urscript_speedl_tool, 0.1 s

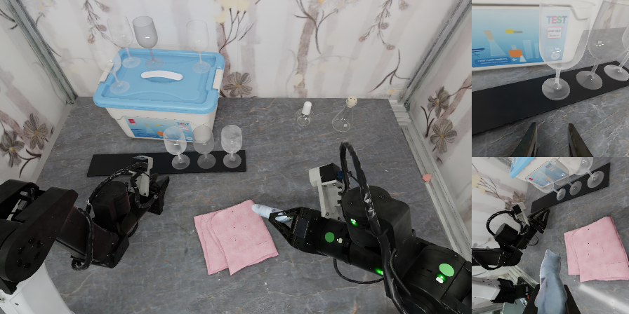R 75 494 213, -69 51 51, 65 75 14, 21. L -207 664 401, 33 35 88, 94 -4 -33, 32. Camera 712, -1 81 58, 100 1 0

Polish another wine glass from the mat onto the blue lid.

speedl(in_tool([0.000, 0.000, 0.000, 0.00, 0.00, 0.00]), a=5) # right
rq_move(255) # right
speedl(in_tool([-0.046, 0.001, 0.075, -0.03, 0.04, -0.02]), a=5) # left
rq_move(166) # left
